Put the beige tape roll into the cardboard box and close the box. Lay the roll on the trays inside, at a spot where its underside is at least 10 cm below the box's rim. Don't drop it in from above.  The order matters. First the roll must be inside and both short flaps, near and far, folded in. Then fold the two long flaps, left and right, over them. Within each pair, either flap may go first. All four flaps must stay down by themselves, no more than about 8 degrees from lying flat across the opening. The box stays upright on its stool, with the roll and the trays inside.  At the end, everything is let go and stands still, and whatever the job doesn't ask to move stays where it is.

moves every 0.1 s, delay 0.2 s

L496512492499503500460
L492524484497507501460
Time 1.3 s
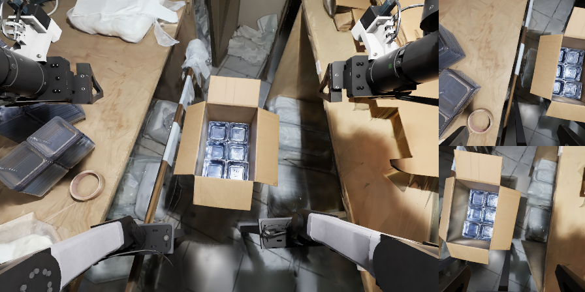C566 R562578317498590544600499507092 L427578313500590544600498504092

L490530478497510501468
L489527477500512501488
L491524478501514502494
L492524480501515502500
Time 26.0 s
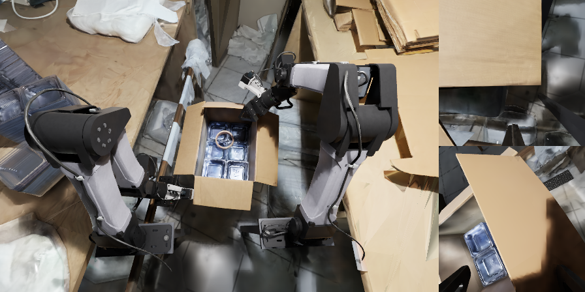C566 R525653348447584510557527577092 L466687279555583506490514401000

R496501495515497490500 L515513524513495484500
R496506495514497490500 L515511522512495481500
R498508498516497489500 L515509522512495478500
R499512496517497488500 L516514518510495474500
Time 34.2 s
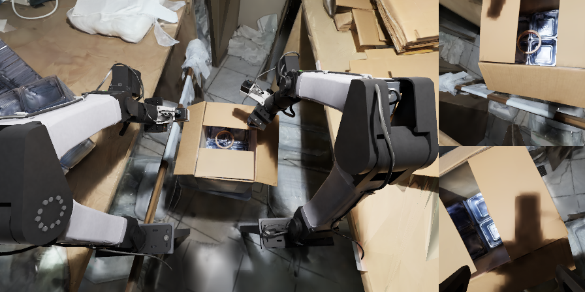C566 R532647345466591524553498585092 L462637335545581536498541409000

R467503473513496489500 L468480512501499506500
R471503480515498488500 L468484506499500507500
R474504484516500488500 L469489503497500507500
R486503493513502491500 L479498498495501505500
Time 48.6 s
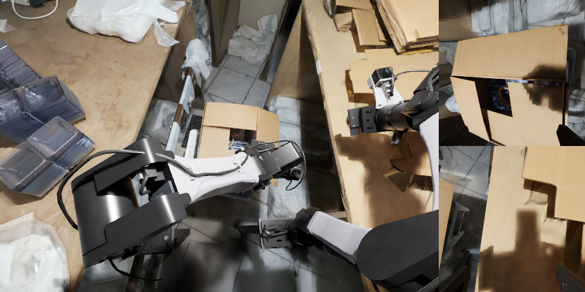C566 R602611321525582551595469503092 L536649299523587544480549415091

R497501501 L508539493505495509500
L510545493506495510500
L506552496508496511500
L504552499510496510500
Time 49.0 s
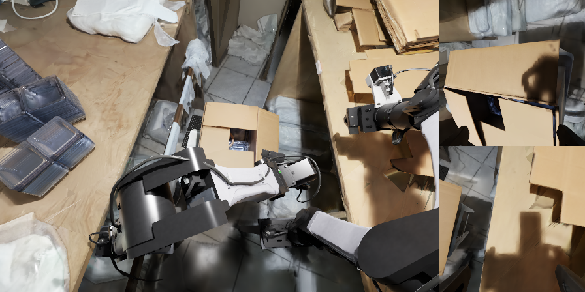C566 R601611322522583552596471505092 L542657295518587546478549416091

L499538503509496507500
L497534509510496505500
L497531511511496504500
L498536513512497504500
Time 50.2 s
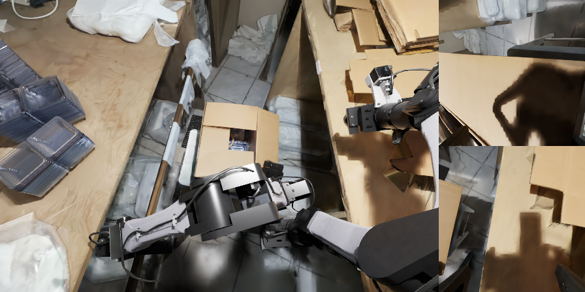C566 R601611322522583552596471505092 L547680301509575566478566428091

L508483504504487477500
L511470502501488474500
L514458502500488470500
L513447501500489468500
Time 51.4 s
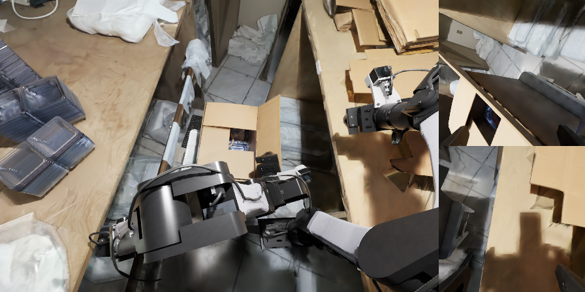C566 R601611322522583552596471505092 L546653300533562571533563430092

L468471508508489489500
L466479508507489492500
L464484511506490493500
L460489515505490494500
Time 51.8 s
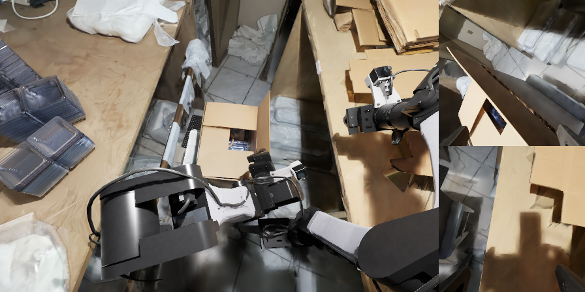C566 R601611322522583552596471505092 L538645300534556576542563435092

L461493516504491495500
L460498517503492496500
L462502516503494496500
L467504512502496497500
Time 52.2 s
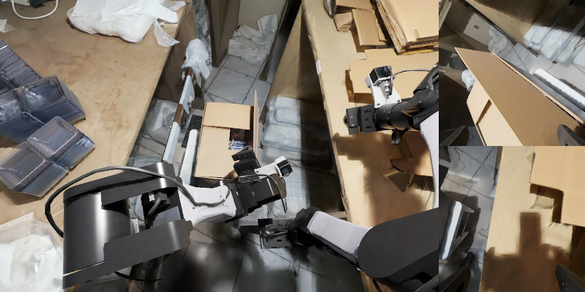C566 R601611322522583552596471505092 L527643303530554579548563438092

L469510512501497497500
L472514511501499496500
L478512509501499496500
L480519508501500497500
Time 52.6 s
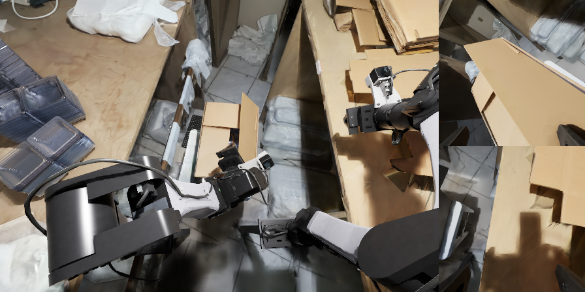C566 R601611322522583552596471505092 L516647307527555579550562440092

L483526507500501497500
L485526504
L483531503
L487530504500501498500
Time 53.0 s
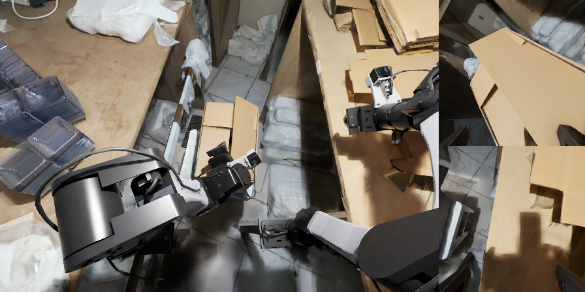C566 R601611322522583552596471505092 L509654309526556579552561440092

L490529504
L492524502
L498511501502500497500
L499505500502500497500
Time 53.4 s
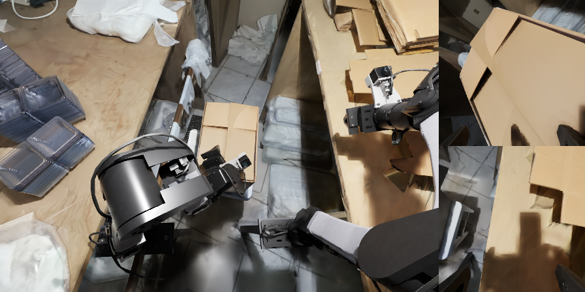C566 R601611322522583552596471505092 L505663310526557578551560439092

L497495499
L496488499
L495483498
L495482498
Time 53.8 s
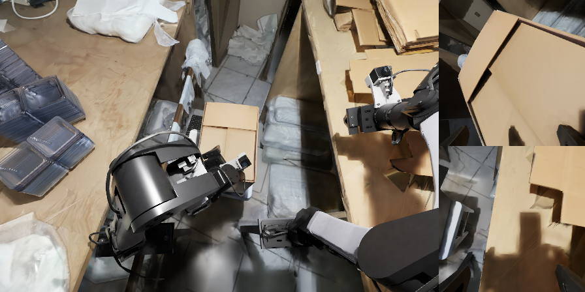C566 R601611322522583552596471505092 L507662311528555579552560439092

L492489496
L489497495498500504500
L489500494497500505500
L490500495498500504500
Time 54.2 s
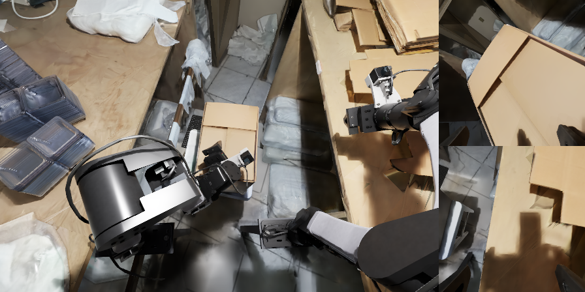C566 R601611322522583552596471505092 L508654311530552580554559441092

L491498496498499504500
L491498496499499503500
L492499497499499503500
L493501497
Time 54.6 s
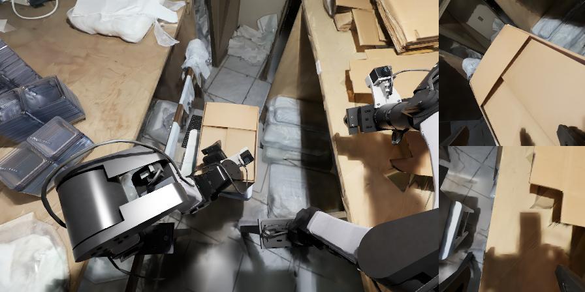C566 R601611322522583552596471505092 L507652311530554579553559440092

L493504497499499503500
L493504497
L494503498
L495502498
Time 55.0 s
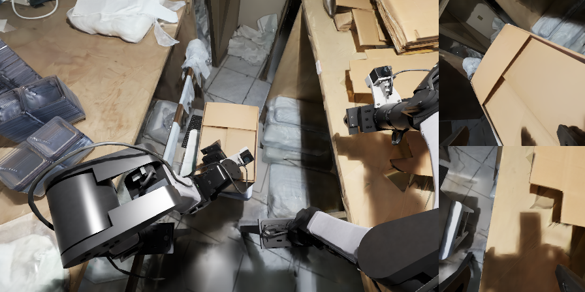C566 R601611322522583552596471505092 L507651311529554579553560440092

L495502498
L495502499
L496502499
L498500500
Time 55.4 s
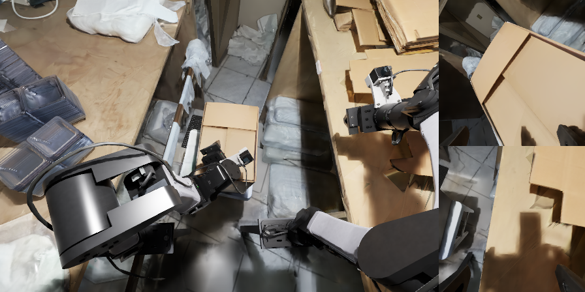C566 R601611322522583552596471505092 L506652310528555579552560439092

hold
L498499501
hold
hold
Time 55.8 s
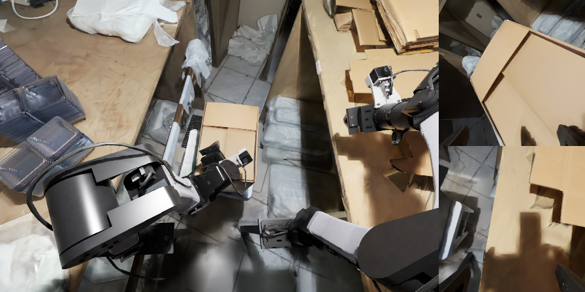C566 R601611322522583552596471505092 L506652310528555579552560439092

hold
hold
hold
hold
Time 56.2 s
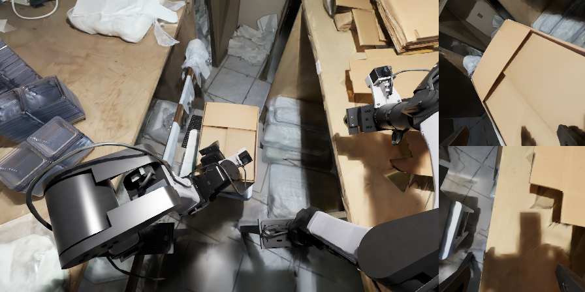C566 R601611322522583552596471505092 L505652310528555579553560440092

hold
hold
hold
hold
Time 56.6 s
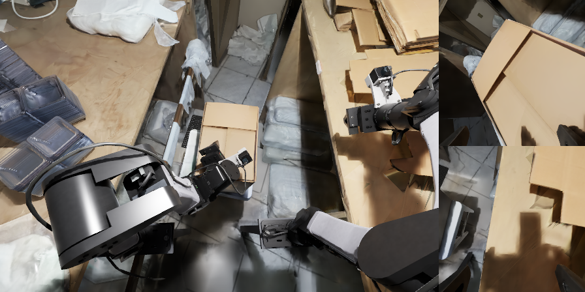C566 R601611322523583552596471505092 L505652310528555579553560440092

hold
hold
hold
hold
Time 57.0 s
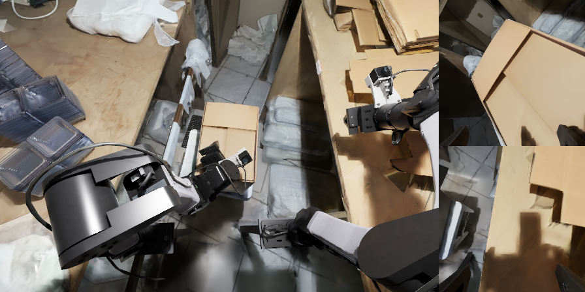C566 R601611322523583552596471505092 L505652310528555579553560440092

hold
hold
hold
hold
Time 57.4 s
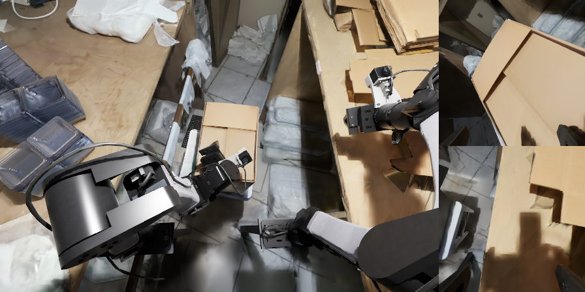C566 R601611322523583552596471505092 L505652310528555579553560440092

done
